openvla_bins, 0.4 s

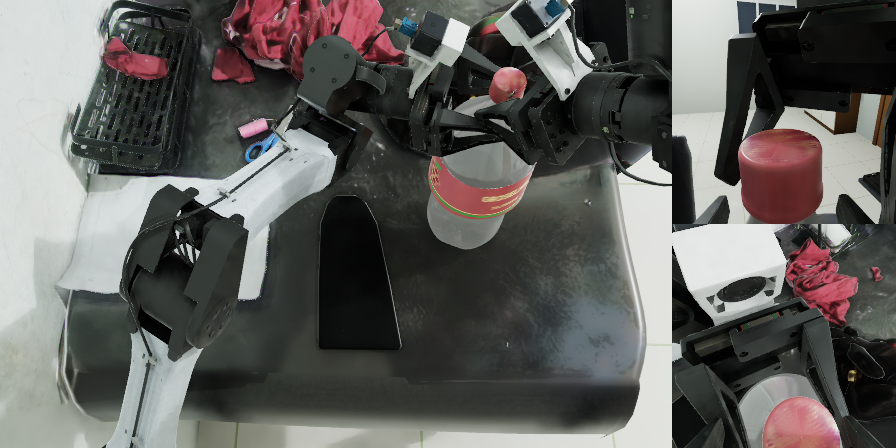R 174 -130 647, -56 -23 79, 67 -69 28, 67. L 180 -123 678, 93 21 -30, -31 87 -38, 64. Camera 870, -7 -42 -91

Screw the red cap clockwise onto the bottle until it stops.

134 128 131 121 102 75 154 128 128 128 128 128 128 166
